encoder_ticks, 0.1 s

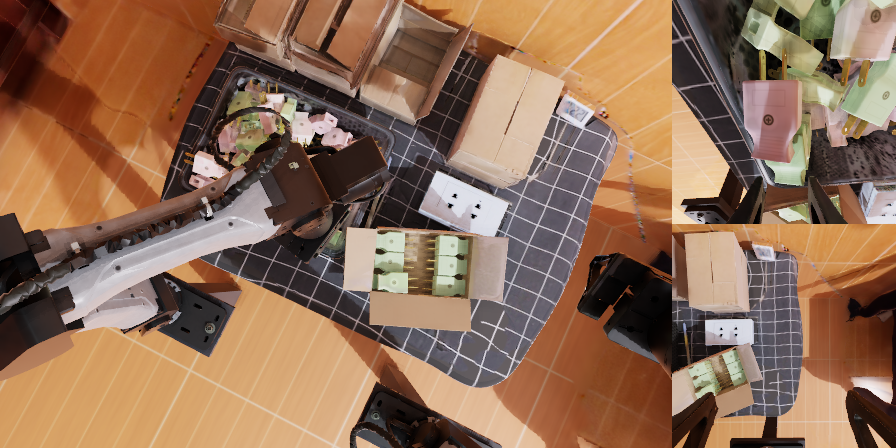R joints -12 77 97 -83 -6 -10, 278 -268 306, 47 2 -88, 1 -100 -1, 93. L joints -36 88 61 -60 8 -116, 204 54 86, -5 -13 -99, 99 -17 -2, 33. Camera 149 -1 784, 11 6 -99, 45 -89 0
1915,2926,3152,1106,1980,1929,93,1639,3053,2741,1364,2137,723,33

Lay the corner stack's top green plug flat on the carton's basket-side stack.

1915,2926,3152,1106,1980,1929,93,1632,3072,2728,1401,2131,716,33
